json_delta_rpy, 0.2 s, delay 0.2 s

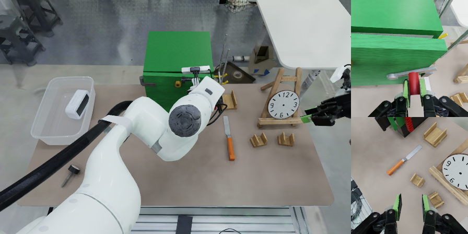R 412 -419 262, 29 51 -81, 75 -65 -14, 39. L 494 -92 244, 71 -22 -67, -5 -96 27, 20. Camera 1 -1 867, 56 1 -83, 1 -100 -1

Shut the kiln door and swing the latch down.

{"right": {"grip": 0.46}, "left": {"position": {"x": 2.2, "y": -1.6, "z": -2.5}, "rotation": {"roll": 4.2, "pitch": -0.1, "yaw": 0.1}, "grip": 0.00}}
